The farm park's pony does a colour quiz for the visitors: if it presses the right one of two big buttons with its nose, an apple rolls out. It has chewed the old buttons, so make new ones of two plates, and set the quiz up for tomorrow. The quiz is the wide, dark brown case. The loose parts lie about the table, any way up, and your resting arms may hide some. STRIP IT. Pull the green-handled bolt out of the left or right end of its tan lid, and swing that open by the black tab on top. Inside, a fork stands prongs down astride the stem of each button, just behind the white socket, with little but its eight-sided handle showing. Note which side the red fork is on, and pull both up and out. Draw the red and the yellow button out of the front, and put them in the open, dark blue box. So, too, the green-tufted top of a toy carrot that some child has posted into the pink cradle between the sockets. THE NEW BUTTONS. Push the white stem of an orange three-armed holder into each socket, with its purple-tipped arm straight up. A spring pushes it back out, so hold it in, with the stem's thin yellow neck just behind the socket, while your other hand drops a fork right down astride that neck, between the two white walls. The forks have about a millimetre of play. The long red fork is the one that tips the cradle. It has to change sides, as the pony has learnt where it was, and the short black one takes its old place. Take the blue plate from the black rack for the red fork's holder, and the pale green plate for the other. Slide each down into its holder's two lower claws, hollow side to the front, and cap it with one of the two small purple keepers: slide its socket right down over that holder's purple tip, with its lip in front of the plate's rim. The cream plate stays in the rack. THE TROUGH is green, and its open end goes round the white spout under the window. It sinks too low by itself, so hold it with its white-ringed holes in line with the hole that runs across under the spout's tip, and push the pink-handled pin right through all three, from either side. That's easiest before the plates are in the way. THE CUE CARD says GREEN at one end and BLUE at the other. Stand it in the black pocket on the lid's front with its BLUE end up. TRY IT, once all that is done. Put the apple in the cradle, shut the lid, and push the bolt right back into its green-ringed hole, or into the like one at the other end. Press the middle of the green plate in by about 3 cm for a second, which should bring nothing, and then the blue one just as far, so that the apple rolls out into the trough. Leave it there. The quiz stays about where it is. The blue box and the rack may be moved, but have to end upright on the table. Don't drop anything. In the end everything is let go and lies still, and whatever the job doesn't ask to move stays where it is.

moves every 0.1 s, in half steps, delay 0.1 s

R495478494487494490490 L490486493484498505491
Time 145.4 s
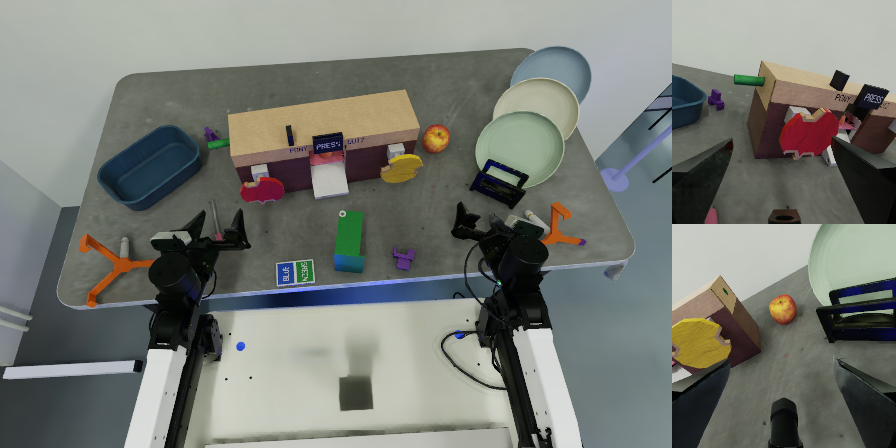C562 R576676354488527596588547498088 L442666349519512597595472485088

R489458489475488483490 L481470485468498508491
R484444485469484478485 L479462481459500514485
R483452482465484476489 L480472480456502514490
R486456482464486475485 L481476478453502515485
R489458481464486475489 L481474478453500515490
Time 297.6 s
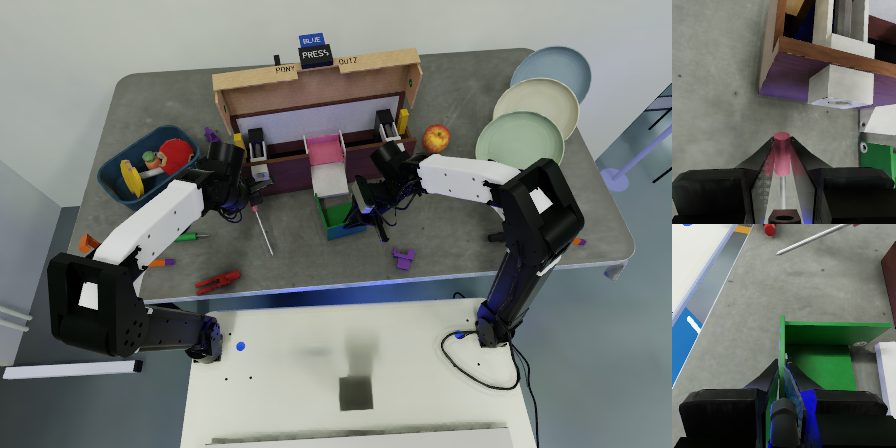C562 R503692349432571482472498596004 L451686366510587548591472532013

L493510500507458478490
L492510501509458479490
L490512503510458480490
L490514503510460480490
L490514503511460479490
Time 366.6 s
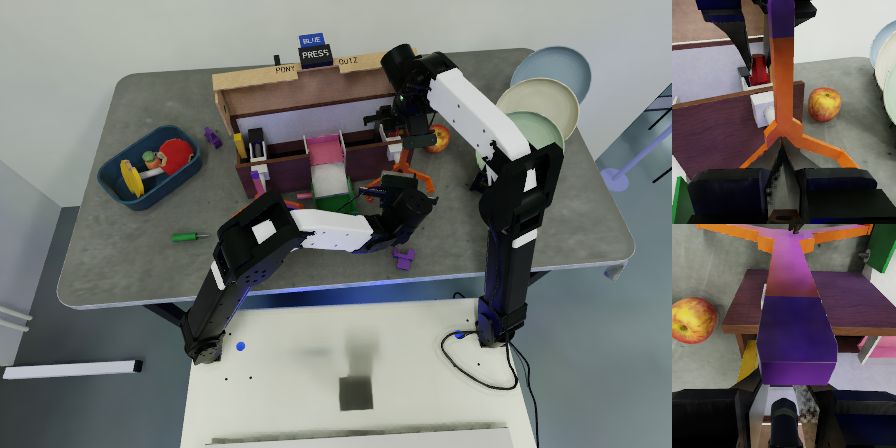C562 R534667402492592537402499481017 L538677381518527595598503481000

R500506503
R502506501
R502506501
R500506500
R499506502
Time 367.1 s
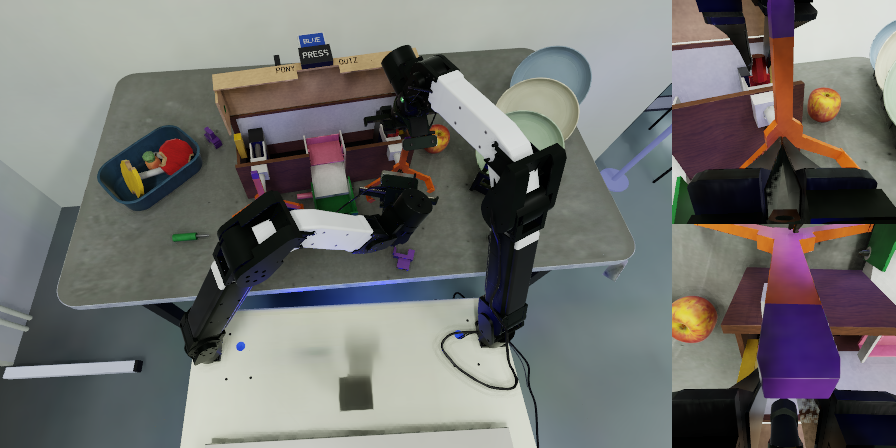C562 R534668402491592539402499481017 L538677381518527595598503481000

R502506501
R502504501
R502504501
R500504500
R499504502
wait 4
R500502500500498500514
R500502500500498500513
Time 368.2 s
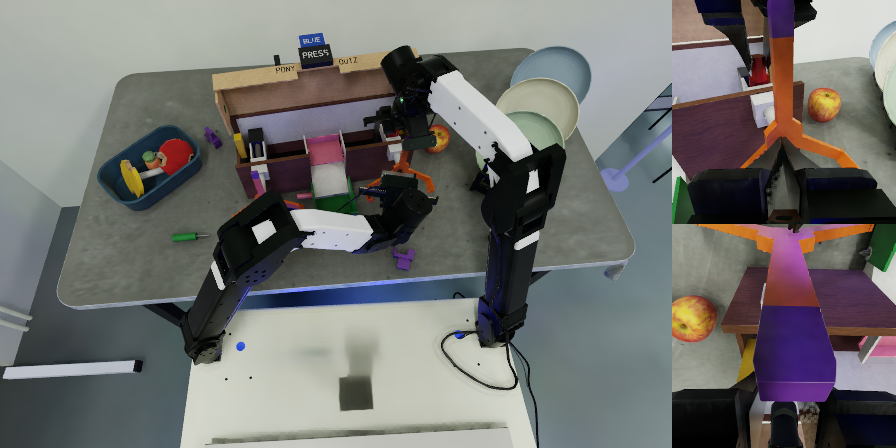C562 R534668402492592539402499481018 L538677381518527595598503481000

R500504500500500500511
R500492500
R499488502
R500490500
R500492500
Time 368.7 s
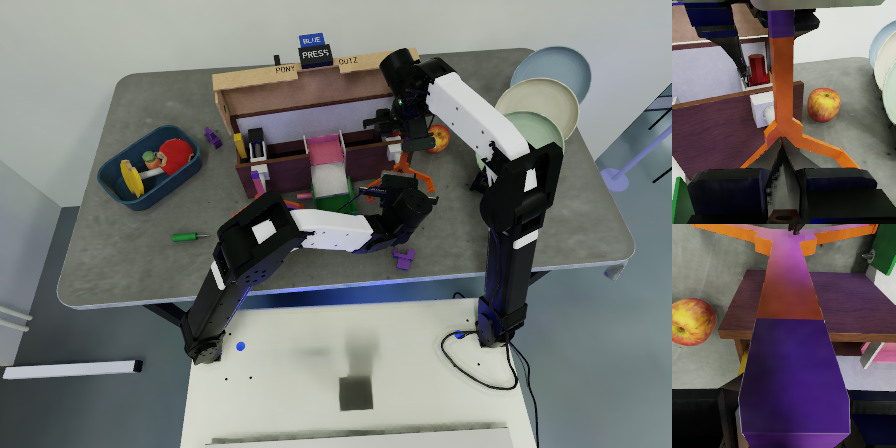C562 R533669402492592538402500481029 L538677381518527595598503481000

R503476490
R505458481
R504450478
R504456478
R503468480 L494494478
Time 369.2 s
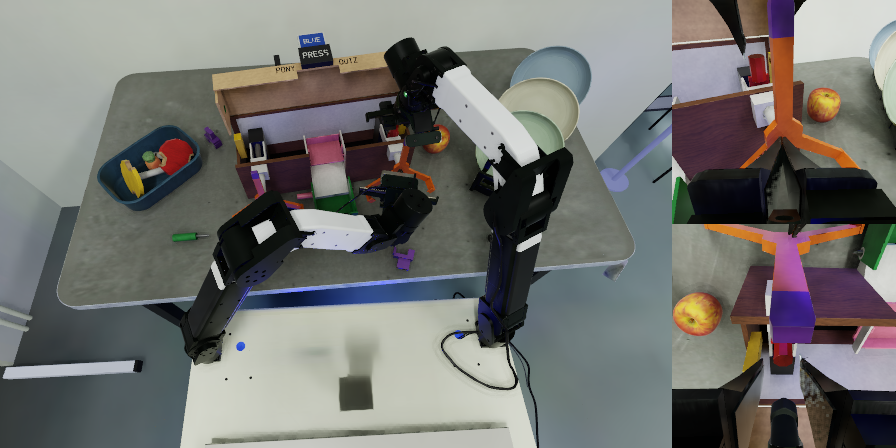C562 R534660399491592539402499481029 L538677381518527595598503481000

R503472482 L491488456
R503478487 L497488445500504500514
R503482490 L514496435498516503507
R503488492 L536512447495530506512
R502492494 L552518459492540507507
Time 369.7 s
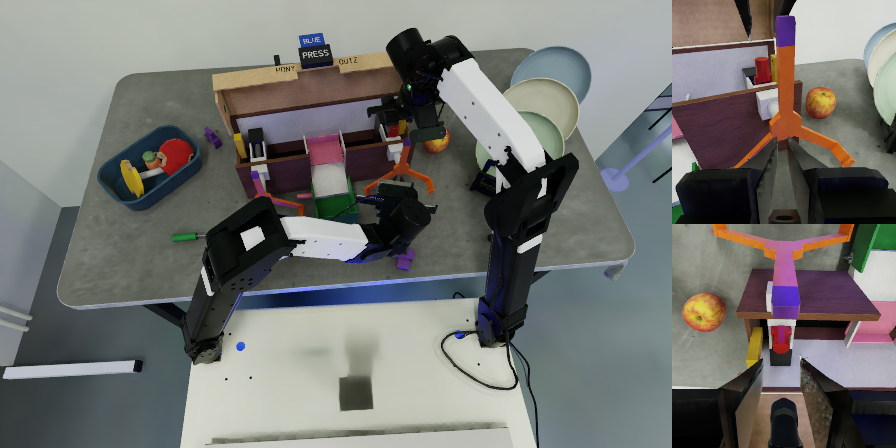C562 R534655397491592539402499481029 L537675372522527594597502476009

R501496496 L564524463494548508517
L569526459494550508512
L572526459494550508517
L572532459496550509512
L573534458496550509518
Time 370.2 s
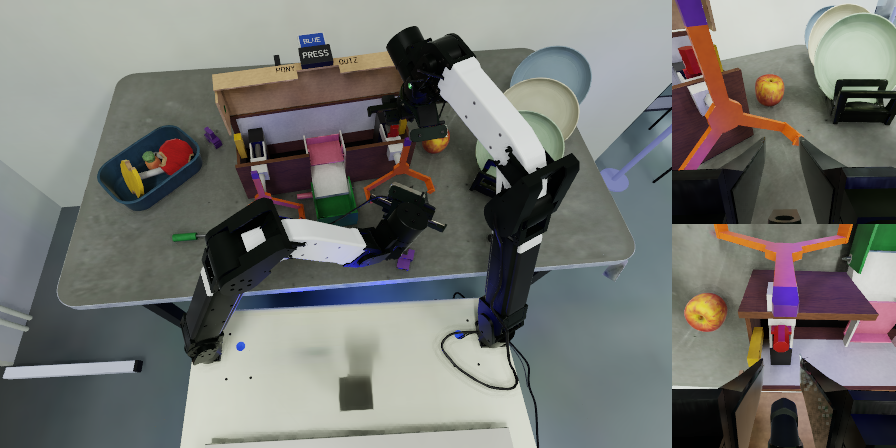C562 R535655396492592538402499481029 L551680366551533580584503445035

L572532455497550508512
L571532453497550508517
L571534453497550508512
L569534452498552506509
L568536451498552506500
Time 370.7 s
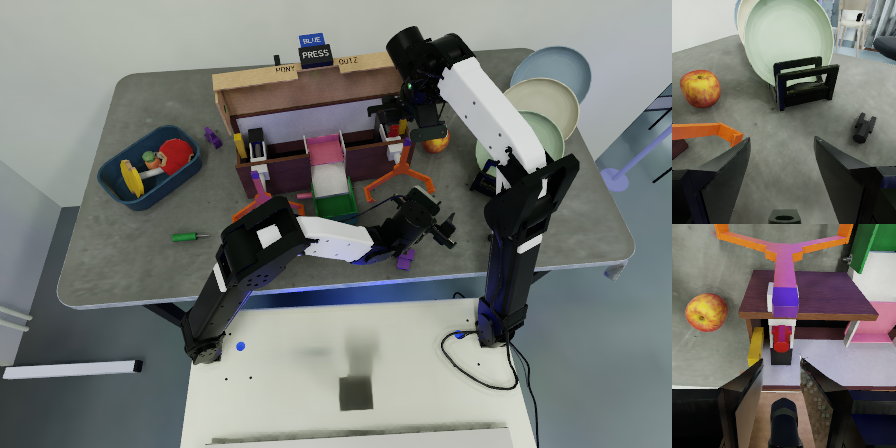C562 R535655396492592538402499481029 L566686359573537557560504420058

L566536450496552505500
L566536447496550505500
L560538451498548506500
L550538455498542506500
L540536460498536506500
